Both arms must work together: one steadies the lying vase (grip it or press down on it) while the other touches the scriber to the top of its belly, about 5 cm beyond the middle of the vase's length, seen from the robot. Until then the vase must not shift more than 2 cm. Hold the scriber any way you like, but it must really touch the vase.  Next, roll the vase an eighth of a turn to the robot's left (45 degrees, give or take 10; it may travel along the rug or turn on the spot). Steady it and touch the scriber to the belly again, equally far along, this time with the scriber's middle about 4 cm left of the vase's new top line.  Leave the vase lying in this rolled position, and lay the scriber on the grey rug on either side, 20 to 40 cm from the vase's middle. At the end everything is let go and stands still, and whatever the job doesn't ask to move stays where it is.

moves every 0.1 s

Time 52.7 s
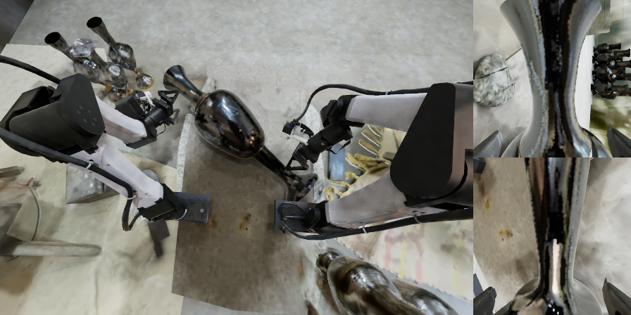C574 R541638284449582473551554566091 L431635351544537582534409524092

R505498506502500498500
R505498504
R504498504
R504498504
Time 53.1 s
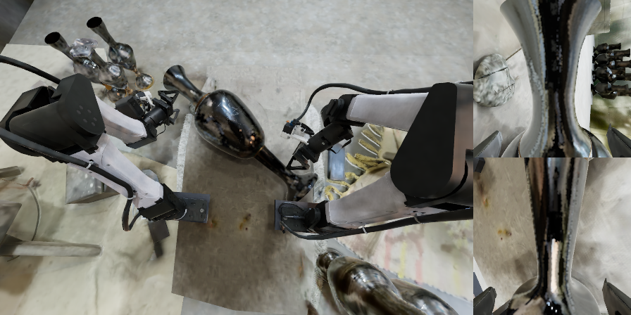C574 R541637284449582473551554567091 L431635351544537582534409524092

R504499504
R503499504
R502499502
hold
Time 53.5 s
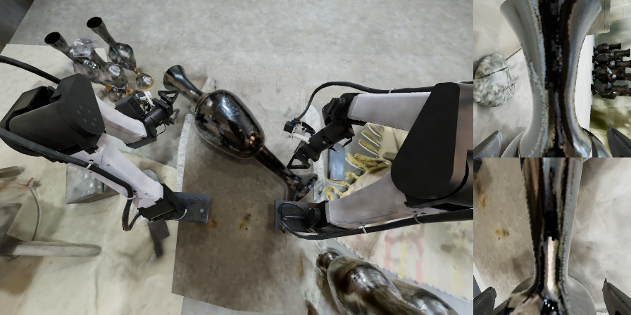C574 R542637285450583474552553567091 L431635351544537582534409524092

hold
hold
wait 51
R497510497
R494520493499502500500
